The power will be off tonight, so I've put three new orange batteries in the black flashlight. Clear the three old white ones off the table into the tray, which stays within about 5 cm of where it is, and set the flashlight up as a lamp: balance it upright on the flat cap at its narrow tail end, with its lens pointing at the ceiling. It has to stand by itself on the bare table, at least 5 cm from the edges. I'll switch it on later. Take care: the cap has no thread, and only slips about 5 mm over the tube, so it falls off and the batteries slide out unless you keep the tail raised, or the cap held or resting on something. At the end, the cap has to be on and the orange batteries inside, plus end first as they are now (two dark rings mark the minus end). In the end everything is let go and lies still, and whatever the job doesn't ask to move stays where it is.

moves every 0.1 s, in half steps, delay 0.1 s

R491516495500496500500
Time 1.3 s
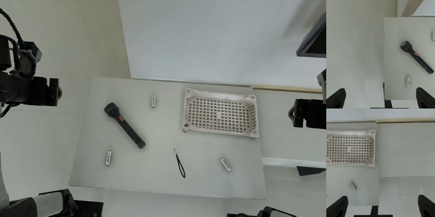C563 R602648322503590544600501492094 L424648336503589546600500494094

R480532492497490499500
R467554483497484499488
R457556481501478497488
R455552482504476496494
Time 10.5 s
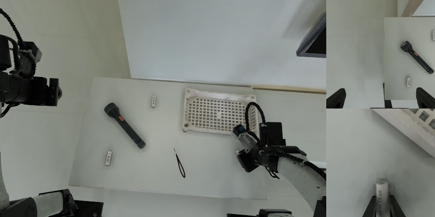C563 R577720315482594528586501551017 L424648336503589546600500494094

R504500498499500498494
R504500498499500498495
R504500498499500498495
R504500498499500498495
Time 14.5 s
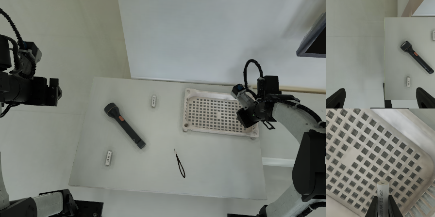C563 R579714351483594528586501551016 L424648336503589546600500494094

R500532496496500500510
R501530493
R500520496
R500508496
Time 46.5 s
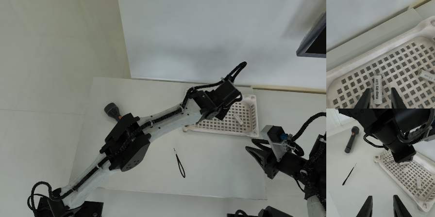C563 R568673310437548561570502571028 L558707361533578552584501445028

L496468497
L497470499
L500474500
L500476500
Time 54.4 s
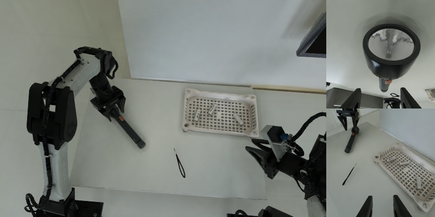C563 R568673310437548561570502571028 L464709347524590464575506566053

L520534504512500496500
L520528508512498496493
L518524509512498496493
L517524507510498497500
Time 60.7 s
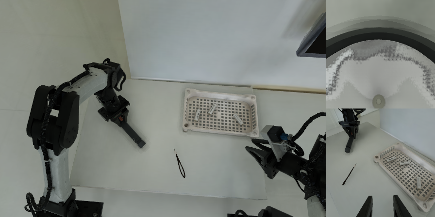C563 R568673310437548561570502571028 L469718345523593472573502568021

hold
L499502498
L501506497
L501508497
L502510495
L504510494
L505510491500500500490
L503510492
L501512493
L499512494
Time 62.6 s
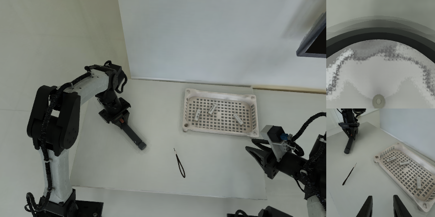C563 R568673310437548561570502571028 L470720343523593471573503568021

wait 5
L502504499
L502506495
L506504490502500504490
L510502488504500504490
L513496485508500512490
L513490482512500516490
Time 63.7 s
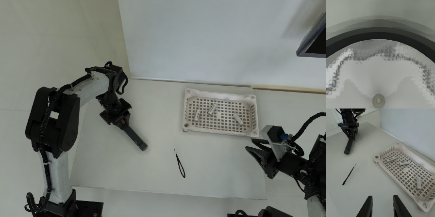C563 R568673310437548561570502571028 L471719342524593473573501568021

L510484484520500522490
L506480486524500526490
L504478489527498531490
L501476493530498534490
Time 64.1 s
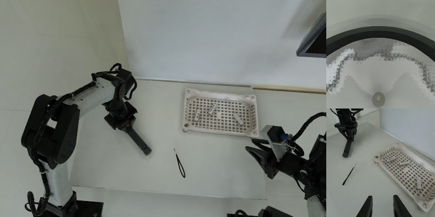C563 R568673310437548561570502571028 L475716338516597482574500567021

L504478500530504534490
L507480505530512534490
L510482511529516532490
L511482513531520531490
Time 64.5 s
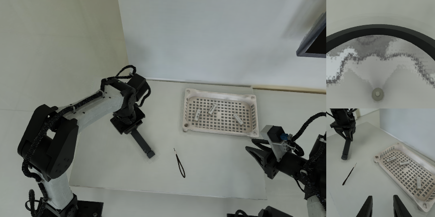C563 R568673310437548561570502571028 L479712335504600495578500563021

L512478516535522530490
L515474517537522529490
L515474517537522529490
L517474516536524527490
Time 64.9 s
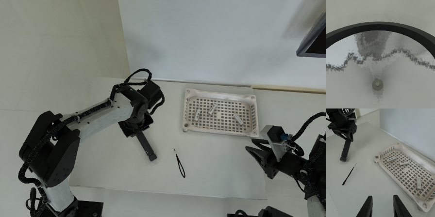C563 R568673310437548561570502571028 L484709335495599510585499553021

L518476513537524526490
L520478513537526526490
L521480510537526524490
L520484508538526523490
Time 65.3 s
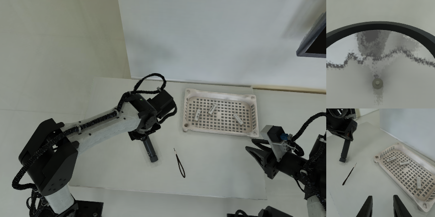C563 R568673310437548561570502571028 L488705333489596526591499542021

L519486506539528521490
L521488505539528521490
L520490504538528519490
L520492504538526519490
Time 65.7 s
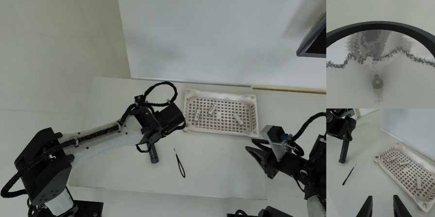C563 R568673310437548561570502571028 L493700331489589544596498529021

L517494503540526518490
L518496505540526518490
L512502510532518515490
L510504511529516514490
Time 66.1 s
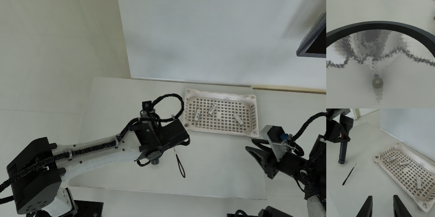C563 R568673310437548561570502571028 L496697328494581559599497515021

L508506512529514513490
L508506512531514514490
L504508516526508512490
L504510516526508512490
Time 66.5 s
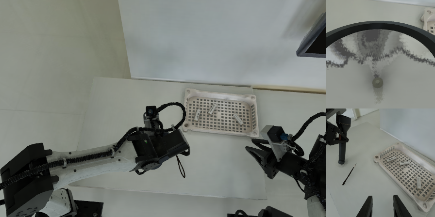C563 R568673310437548561570502571028 L498695326499575567600497505021

L503510514528508511490
L504508512529510510490
L504510516528506511490
L501512520521502510490
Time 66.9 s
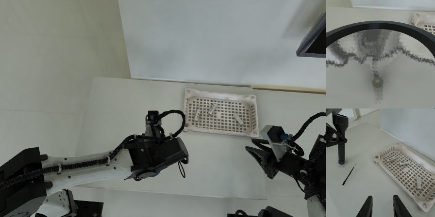C563 R568673310437548561570502571028 L500694325504569573600497497021

L499516521516498510490
L495518522512496510490
L495518521512496510490
L494518519510496511490
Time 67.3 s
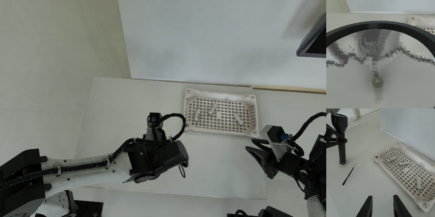C563 R568673310437548561570502571028 L501694325506566575600497495021

L494520519510496511490
L493520517508496512490
L491520518508496512490
L490520516506496513490
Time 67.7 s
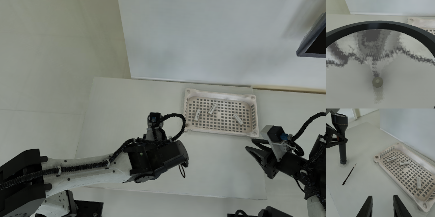C563 R568673310437548561570502571028 L501693325506564576600496495021

L490520512504496512490
L488522508502496513490
L488522508502498513490
L487522506499498512490
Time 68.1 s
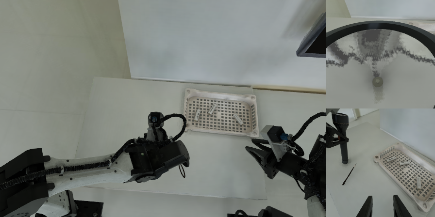C563 R568673310437548561570502571028 L502693326506562578600496496021

L487522504499498512490
L486524503497498513490
L486524503497498513490
L486524503497498513490
L486524503497498513490
L492514497502502508490
L499504489509508505490
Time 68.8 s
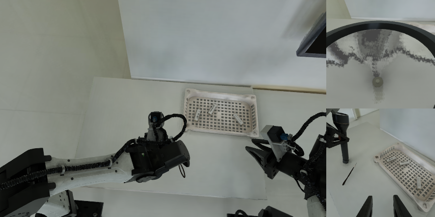C563 R568673310437548561570502571028 L502693327505561579600496496021

L502502481517514503490
L505498475521518503490
L505500471524520504490
L507500465525522505490
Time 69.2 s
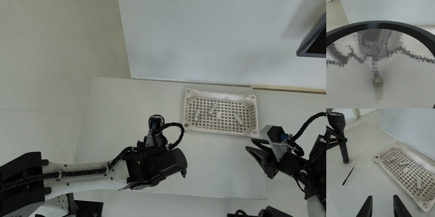C563 R568673310437548561570502571028 L502692325510554584600496491021

L505502464522522505490
L502496468521520505490
L502498472516518505490
L503500474512518507490
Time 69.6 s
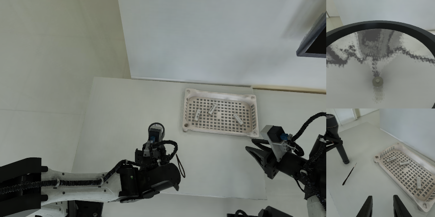C563 R568673310437548561570502571028 L502692320518540590598497482021

L501500475511518508490
L501500475511518508490
L503500474509518509490
L504502476507516510490
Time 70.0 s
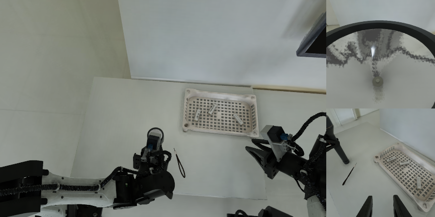C563 R568673310437548561570502571028 L502691318522533592597497478021

L503502479505516511490
L502502481503514510490
L504502485501512511490
L504502485498512510490
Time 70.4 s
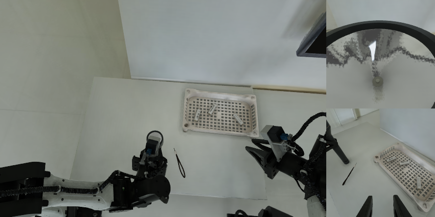C563 R568673310437548561570502571028 L502691317525528593597498475021

L503504487496510511490
L503504487496510511490
L504504489498510510490
L505502491496508506490
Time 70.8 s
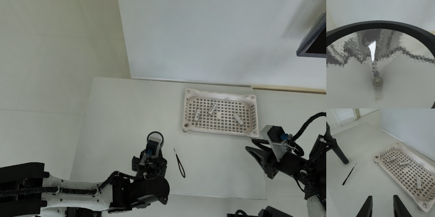C563 R568673310437548561570502571028 L502691316526528592596500473021

L502504495497504504490
L503502496
L504502498
hold
